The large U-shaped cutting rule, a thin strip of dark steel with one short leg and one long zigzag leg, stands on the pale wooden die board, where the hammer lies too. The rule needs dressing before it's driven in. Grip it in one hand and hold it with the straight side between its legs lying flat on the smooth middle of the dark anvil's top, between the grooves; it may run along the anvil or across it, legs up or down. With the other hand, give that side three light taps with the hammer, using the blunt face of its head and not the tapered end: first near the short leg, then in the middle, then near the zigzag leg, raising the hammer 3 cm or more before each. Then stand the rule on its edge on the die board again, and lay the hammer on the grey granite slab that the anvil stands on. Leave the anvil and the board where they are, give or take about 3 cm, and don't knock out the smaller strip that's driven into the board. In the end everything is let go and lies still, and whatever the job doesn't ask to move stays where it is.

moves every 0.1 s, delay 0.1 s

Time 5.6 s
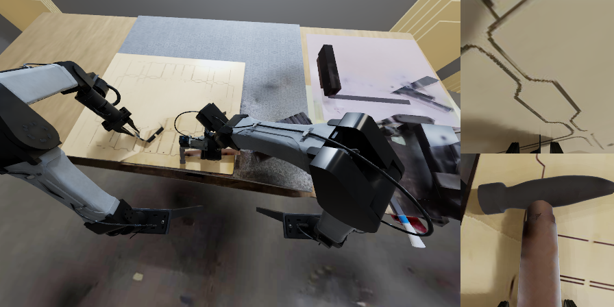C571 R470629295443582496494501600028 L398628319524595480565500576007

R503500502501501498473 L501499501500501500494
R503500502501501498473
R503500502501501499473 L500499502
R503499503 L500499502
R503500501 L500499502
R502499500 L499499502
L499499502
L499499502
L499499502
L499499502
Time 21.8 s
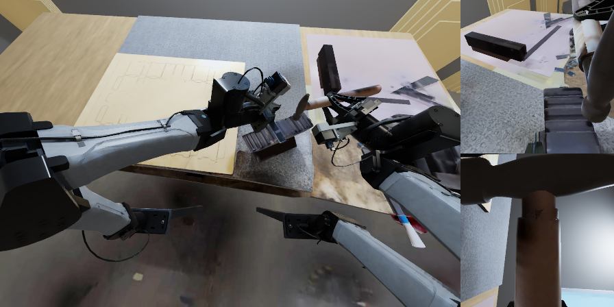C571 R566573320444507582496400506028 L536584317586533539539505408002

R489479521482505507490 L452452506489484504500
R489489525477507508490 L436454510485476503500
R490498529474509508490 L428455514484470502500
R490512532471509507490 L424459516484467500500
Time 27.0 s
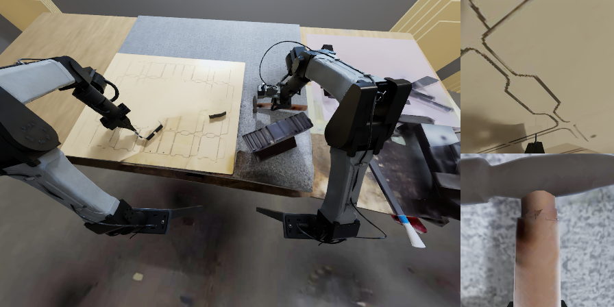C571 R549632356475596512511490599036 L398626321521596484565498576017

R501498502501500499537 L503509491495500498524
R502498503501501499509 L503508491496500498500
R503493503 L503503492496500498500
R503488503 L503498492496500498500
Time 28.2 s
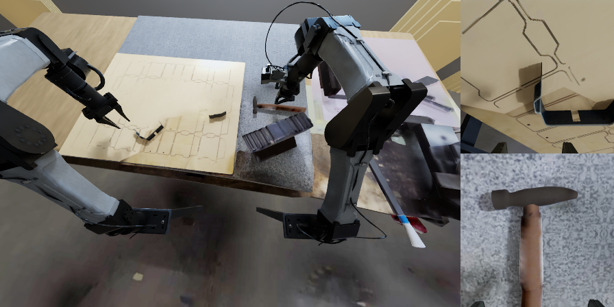C571 R548612356474596513511489599073 L398609320522596482565500576041

R503501503 L502499498
R503501503 L502500498
R503501503 L502500498
R503501503 L502500498
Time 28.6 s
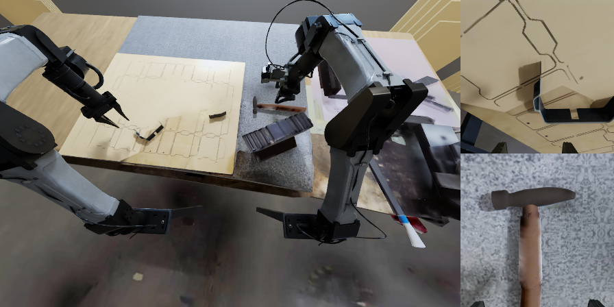C571 R548612356474596514511489599073 L398609319522596481565500576041

R503501503
R503502502
R503501501
R503501501
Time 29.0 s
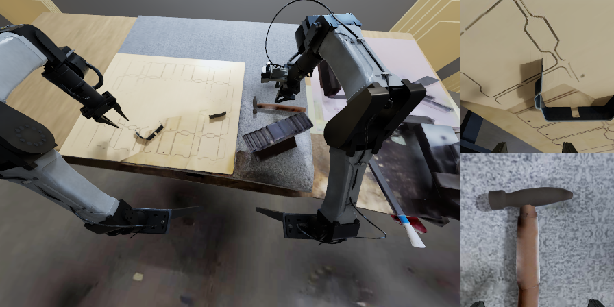C571 R548612357474596514511489599073 L398609319522596481565500576041

hold
hold
hold
hold
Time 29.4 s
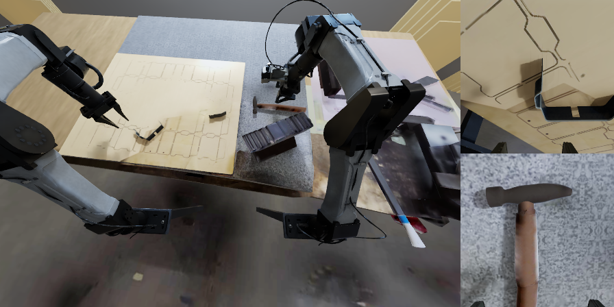C571 R549613357476596514511488599073 L398609319522596481565500576041

hold
hold
hold
hold
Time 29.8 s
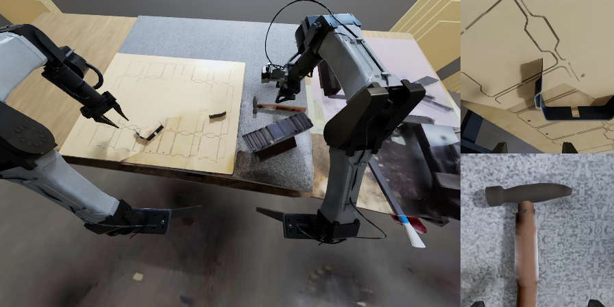C571 R549613357476596514511488599073 L398609319522596481565500576041

hold
hold
hold
hold
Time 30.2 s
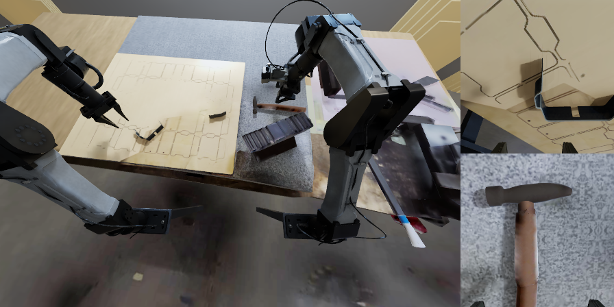C571 R549613357476596514511488599073 L398609319522596481565500576041

hold
hold
hold
hold
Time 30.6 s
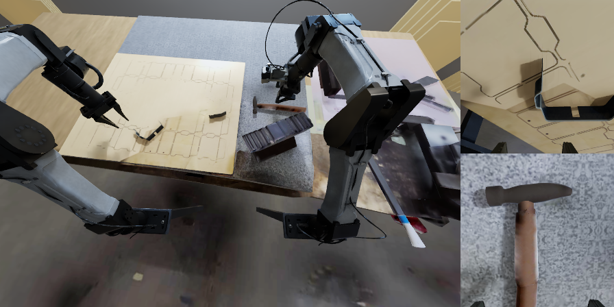C571 R549613357476596514511488599073 L398609319522596481565500576041

done
